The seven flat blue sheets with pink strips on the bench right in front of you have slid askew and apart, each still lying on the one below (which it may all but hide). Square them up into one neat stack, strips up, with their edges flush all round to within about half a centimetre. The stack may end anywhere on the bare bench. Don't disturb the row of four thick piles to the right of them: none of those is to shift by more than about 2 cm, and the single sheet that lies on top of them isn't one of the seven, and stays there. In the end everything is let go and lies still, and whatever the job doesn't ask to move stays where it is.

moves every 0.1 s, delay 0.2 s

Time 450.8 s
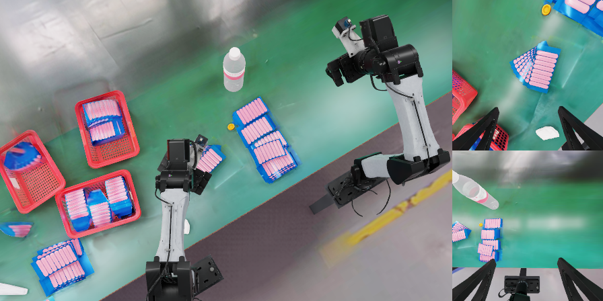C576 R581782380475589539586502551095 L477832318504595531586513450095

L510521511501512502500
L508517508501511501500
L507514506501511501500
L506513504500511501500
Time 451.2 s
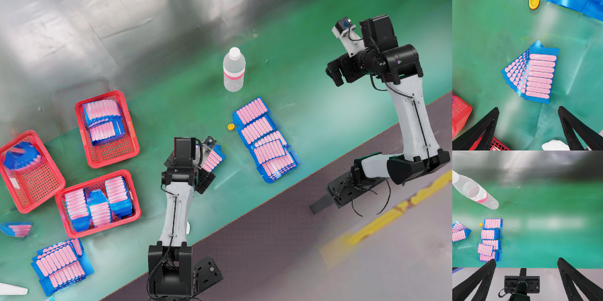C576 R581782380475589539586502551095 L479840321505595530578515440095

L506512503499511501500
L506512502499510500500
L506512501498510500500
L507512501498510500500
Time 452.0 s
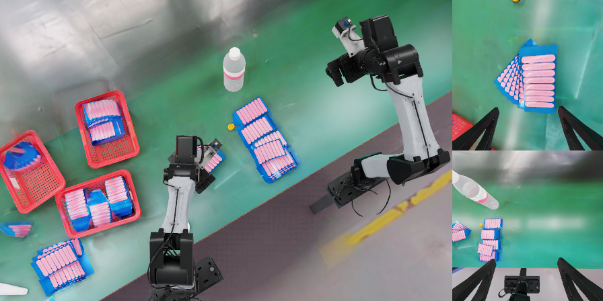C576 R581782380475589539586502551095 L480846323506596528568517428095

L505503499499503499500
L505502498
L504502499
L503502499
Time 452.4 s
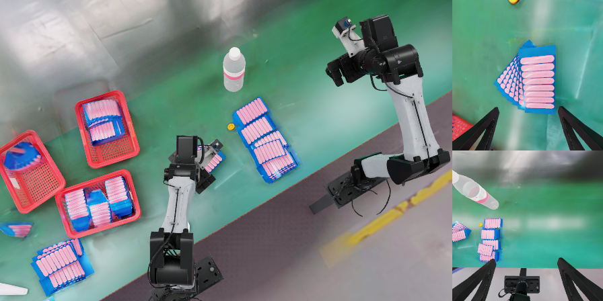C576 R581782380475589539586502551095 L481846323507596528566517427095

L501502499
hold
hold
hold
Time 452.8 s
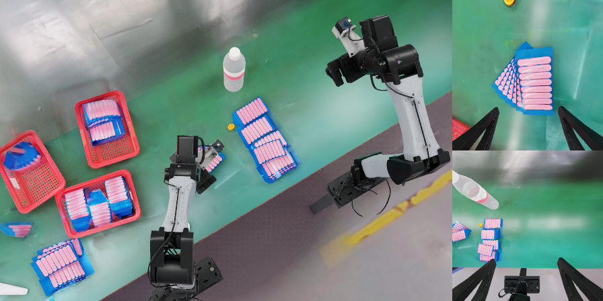C576 R581782380475589539586502551095 L481847323508596528565516426095

L500507497500501500500
L500514496500502499500
L500518496500503499500
L500517500501503500500
L499510505502503500500
L498505508503503500500
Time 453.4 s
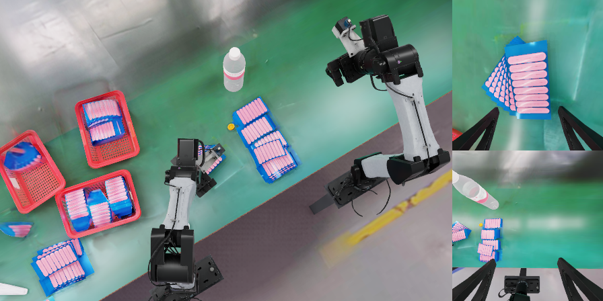C576 R581782380475589539586502551095 L482851320509596525563514424095

L496501510503507500500
L495499511502511500500
L492497515502516499500
L490497518501520500500
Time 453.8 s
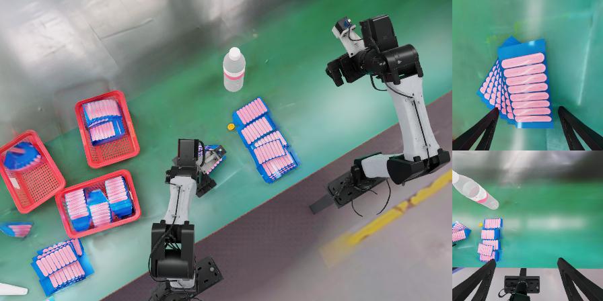C576 R581782380475589539586502551095 L482853321511596525559514421095

L489497519501523500500
L490498517500524500500
L493498511500519500500
L494498509499517500500
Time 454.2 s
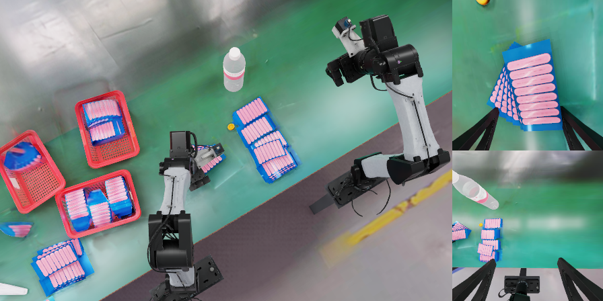C576 R581782380475589539586502551095 L480854327517596524544514411095

L495498507498515500500
L494499508498514500500
L494499507498512500500
L495499505498512500500
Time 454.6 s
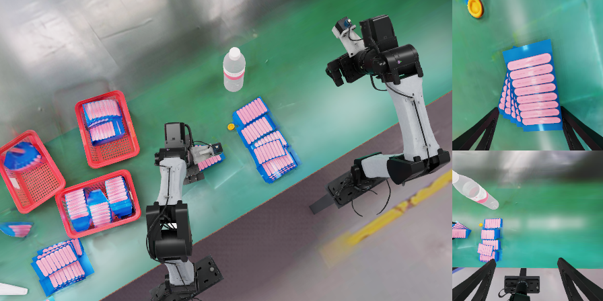C576 R581782380475589539586502551095 L479854330521596520528513405095

L495499506497512500500
L495499506497511499500
L495499504498507499500
L496499500498504499500
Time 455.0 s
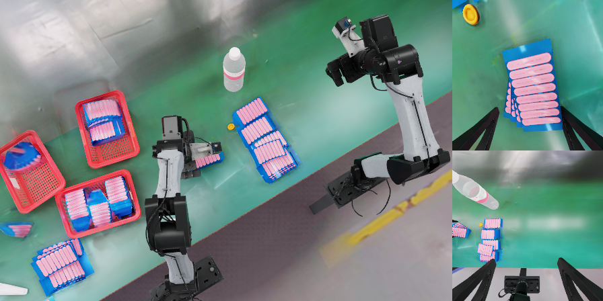C576 R581782380475589539586502551095 L478854333523596515516512402095

L497498498
L496498500
L496498500
L496498500
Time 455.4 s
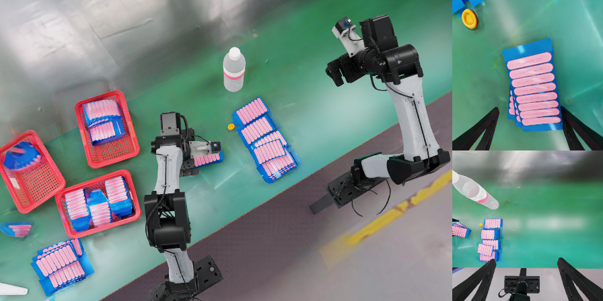C576 R581782380475589539586502551095 L478854334525596514511511401095

L497498500
L499499499
hold
hold
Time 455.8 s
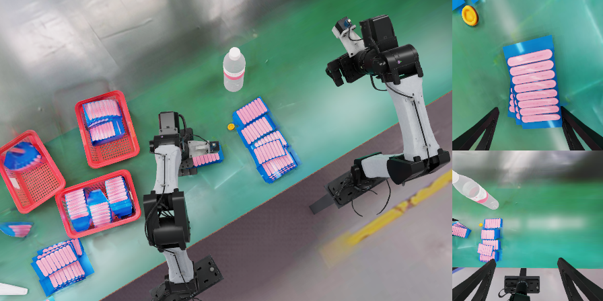C576 R581782380475589539586502551095 L477854334525596513511511401095

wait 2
L500502500496499499500
L499504499491497499500
L499507499490497499500
L500509495490497499500
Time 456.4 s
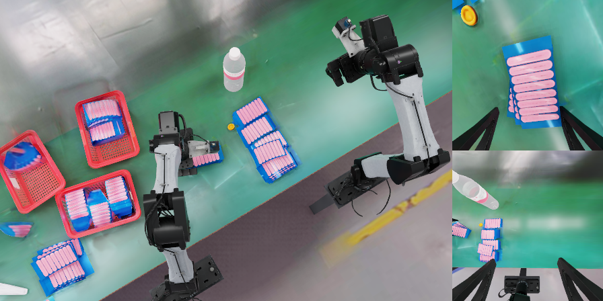C576 R581782380475589539586502551095 L477854334525596511511509401095

L500508492492497499500
L500506492494498499500
L501506492495498500500
L501506492496499500500
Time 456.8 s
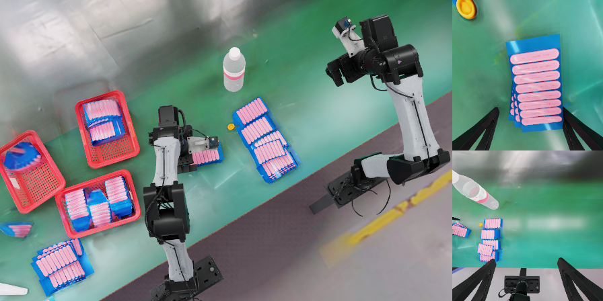C576 R581782380475589539586502551095 L477855335526596506513503401095

L501505493496499500500
L501505494497499500500
L501505494497499500500
L500505495
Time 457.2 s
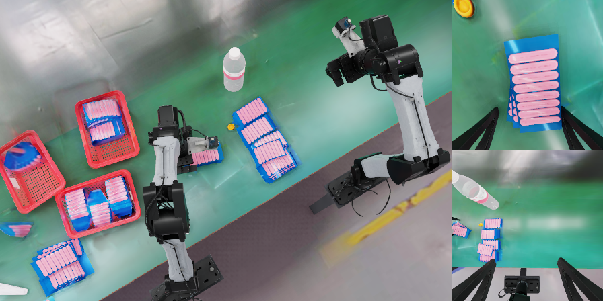C576 R581782380475589539586502551095 L477855335526596505513501401095

L500505495
L500505495
L500505495
L500505495
L500504495
L500504495
L500504495
L500504495
L500504495
L500504495498500501492
L500504495498500501492
L499503494497500501489
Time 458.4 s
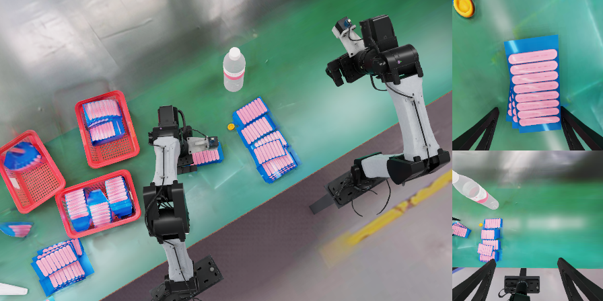C576 R581782380475589539586502551095 L477855335526596505514501401093

L499503494498500501493
L498503494497500501490
L499503494497500501493
L498503494497500501491
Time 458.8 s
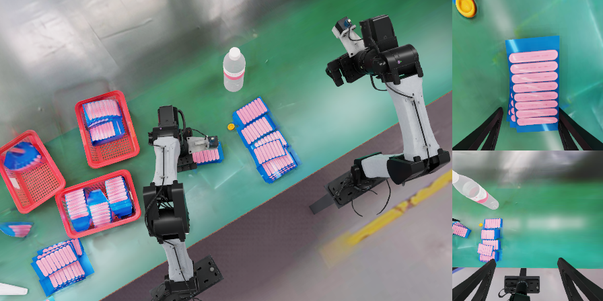C576 R581782380475589539586502551095 L477855335527596505515501401080

L499503494497501501494
L499503494498501501492
L499503494498501501494
L499503494497501501493
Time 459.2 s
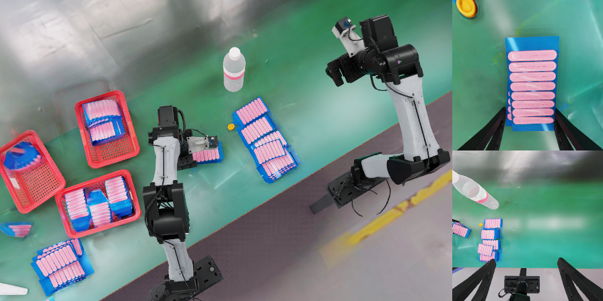C576 R581782380475589539586502551095 L477855335527596505515501401070

L499503494497501501495
L499503494498501501493
L498503494498500501495
L499503494497500501494
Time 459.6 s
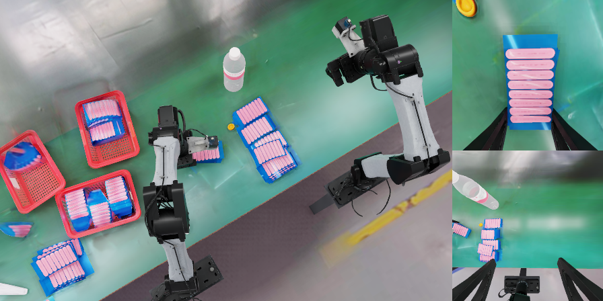C576 R581782380475589539586502551095 L477855335526596505515501401062

L499503494497500501495
L499500494498500501504
L499497494
L499494494497500500511
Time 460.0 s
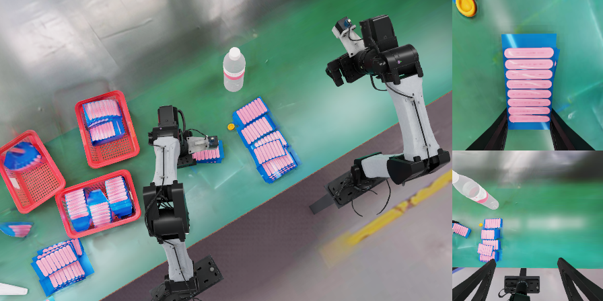C576 R581782380475589539586502551095 L477855335526596505515501401060

L499491495498500500508
L500491497499500501516
L502491500500501501512
L509492505501500501514
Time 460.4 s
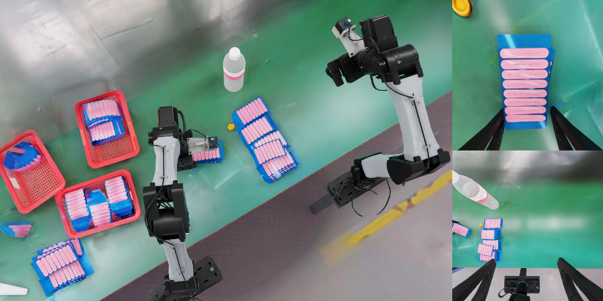C576 R581782380475589539586502551095 L477855333527596503515498401073

L515494511502500501508
L527495515503500501505
L535496518505501500500
L533496517505501499500
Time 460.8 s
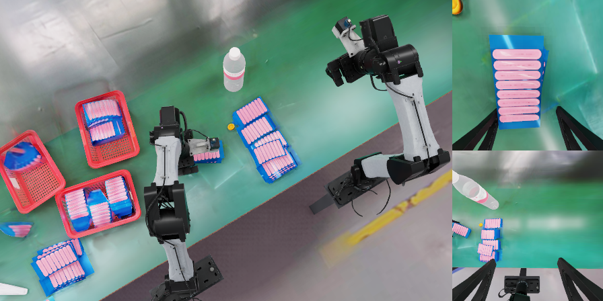C576 R581782380475589539586502551095 L478854332525597499516495401089

L530497516505501498500
L527497515506500497500
L528498515506500496500
L528498514506501496500
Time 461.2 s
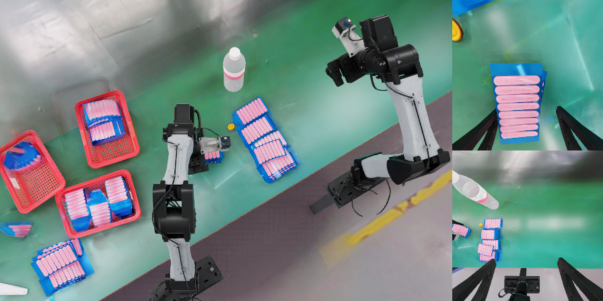C576 R581782380475589539586502551095 L485854332522597498516494401089

L527498513506502495500
L525500512506502495500
L523502511505502494500
L523503511505502494500
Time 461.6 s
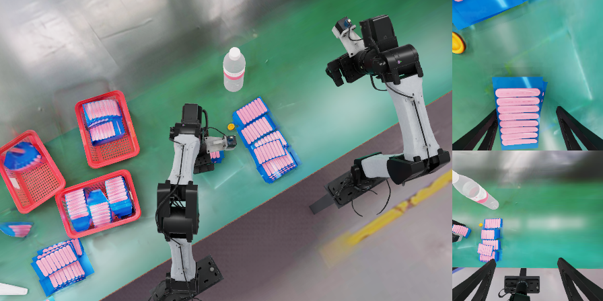C576 R581782380475589539586502551095 L489855333521598499517495402089

L524505510505503494500
L524505510505503494500
L523505509505504494500
L500500500500500500500
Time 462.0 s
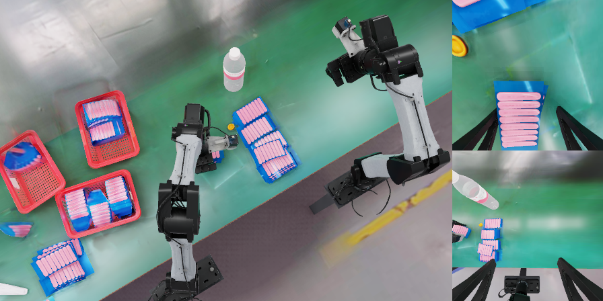C576 R581782380475589539586502551095 L490855333520598499518496402089

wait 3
L502498503502503498500
L503495506504505497500
L509494510504504495500
L514494512504504494500
L517493514504503493500
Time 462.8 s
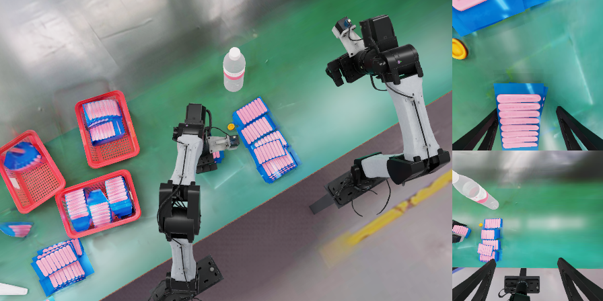C576 R581782380475589539586502551095 L490855334520598500517496402089

L518495514505503493500
L521496515505503493500
L521497515506503493500
L521499514506503493500
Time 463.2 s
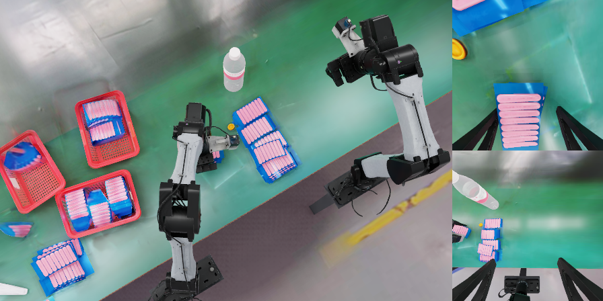C576 R581782380475589539586502551095 L490855334519598498517495402089

L520502513506503493500
L519505512506503493500
L519506512506503493500
L519506511506503493500
L519505510505503493500
L519505510505503493500
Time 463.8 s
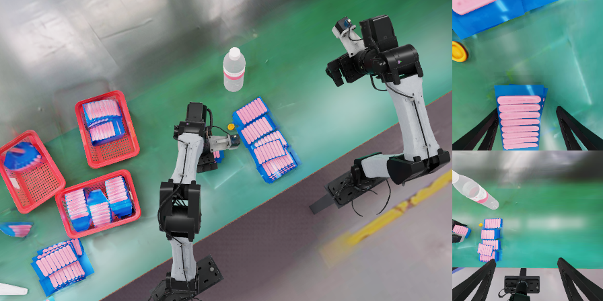C576 R581782380475589539586502551095 L491855334520598498517495402089

L519505510505503493500
L519505510505503493500
L519505510505503493500
L519505510505503493500
L519505510505503494500
L519505510505503493500
L519505510505503493500
L518505510505503494500
L518505510504503494500
L519505510504503493500
L500500500500500500500
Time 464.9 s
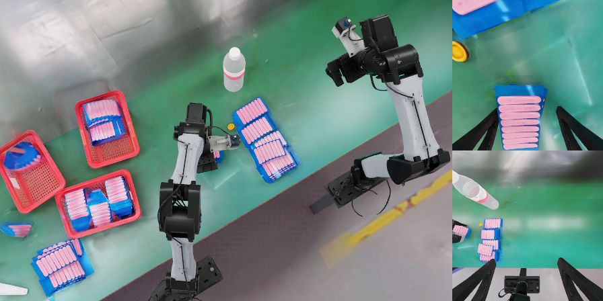C576 R581782380475589539586502551095 L491855334520598499517495402089

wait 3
L501495501
L501489501
L502486504503502498500
L504484506505503497500
L509484511506503495500
L514484514506503493500
L514484515506502493500
L516487516506502493500
L517490517506502494500
L517493516507502494500
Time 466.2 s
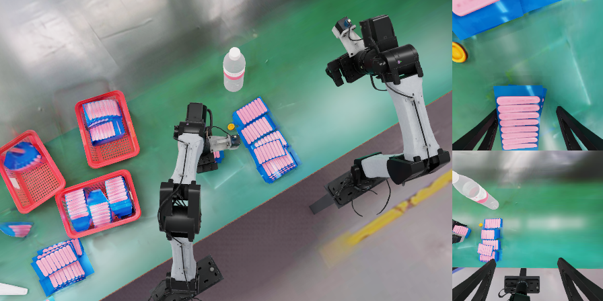C576 R581782380475589539586502551095 L491855333520598498517494402089

L517496516507503494500
L516497516508503494500
L516500515507503494500
L516503514507503494500
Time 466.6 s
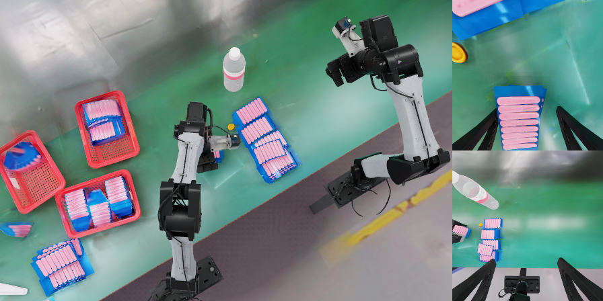C576 R581782380475589539586502551095 L491854334520598497517494402089

L516506513507503494500
L516506512507502494500
L516506511506502494500
L516506511506503494500
L516506511506503494500
L516506511505503494500
